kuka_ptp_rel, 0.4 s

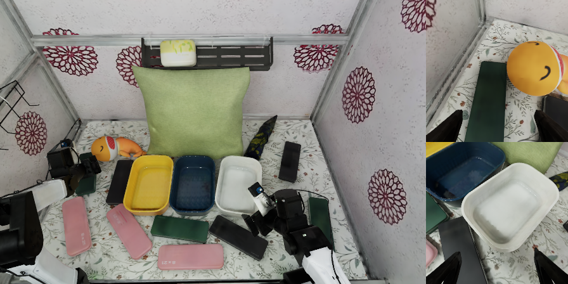R joints 13 41 26 -30 -13 -19, 229 -212 132, 63 37 -68, 58 -81 9, 86. L joints 15 96 50 8 -3 -4, 434 417 99, 74 22 -63, 30 -95 3, 86. Camera -108 -69 878, 64 -1 -77, -2 -100 0

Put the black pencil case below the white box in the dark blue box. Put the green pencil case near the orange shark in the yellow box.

R: PTP_REL {A1 9.14, A2 4.69, A3 1.03, A4 -3.69, A5 0.49, A6 -1.07}
L: PTP_REL {A1 1.49, A2 6.00, A3 10.71, A4 -11.96, A5 1.67, A6 2.02}
